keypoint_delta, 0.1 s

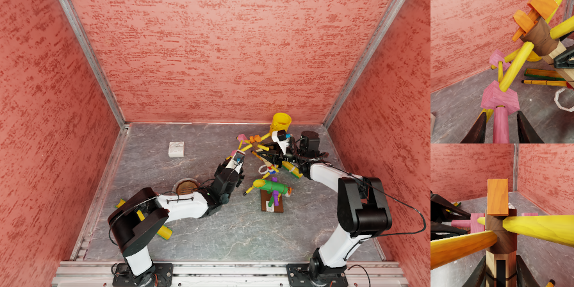R 191 685 524, -94 16 30, 31 5 95, 28. L 82 702 480, 31 23 92, 91 23 -36, 35. Camera 883, 1 77 63, 100 -1 0

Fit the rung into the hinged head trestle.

R500500500509501526491499474 L501499492504500498495498501
